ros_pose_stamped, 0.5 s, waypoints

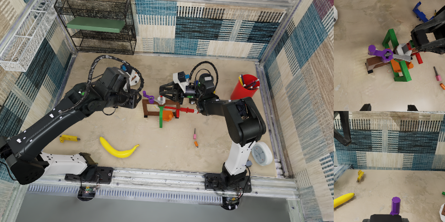R 327 4 222, -3 100 2, 100 3 1, 26. L 247 106 282, 56 -38 -74, -29 -92 26, 33. Camera -184 -28 946, 49 1 -87, 6 -100 2
right_pose: {position: {x: 0.3273, y: 0.0038, z: 0.2216}, orientation: {x: -0.486, y: -0.504, z: -0.499, w: 0.512}}
right_gripper: {position: 0.0257}
left_pose: {position: {x: 0.2469, y: 0.1060, z: 0.2824}, orientation: {x: 0.927, y: -0.096, z: 0.319, w: 0.172}}
left_gripper: {position: 0.0329}

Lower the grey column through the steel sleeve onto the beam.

right_pose: {position: {x: 0.3265, y: 0.0039, z: 0.1926}, orientation: {x: -0.481, y: -0.505, z: -0.501, w: 0.512}}
right_gripper: {position: 0.0000}
left_pose: {position: {x: 0.2469, y: 0.1060, z: 0.2825}, orientation: {x: 0.927, y: -0.096, z: 0.319, w: 0.172}}
left_gripper: {position: 0.0331}
